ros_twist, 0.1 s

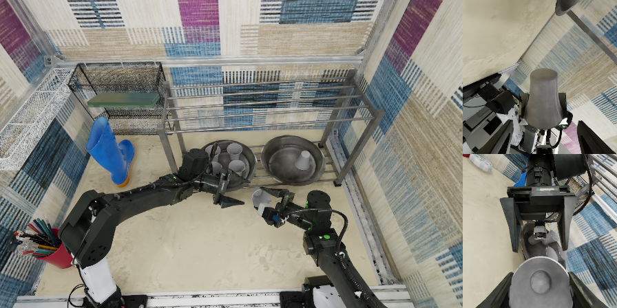R 261 -156 198, 58 79 -19, 64 -30 70, 60. L 289 -102 194, -11 -95 -28, 64 -28 71, 68. Camera -111 -64 885, 63 0 -78, -2 -100 -1

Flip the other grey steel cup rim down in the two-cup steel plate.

right_twist: {linear: {x: 0.000, y: 0.000, z: 0.000}, angular: {x: 0.00, y: 0.00, z: 0.00}}
right_gripper: {position: 0.053}
left_twist: {linear: {x: 0.004, y: -0.071, z: -0.020}, angular: {x: -0.01, y: -0.01, z: 0.03}}
left_gripper: {position: 0.068}
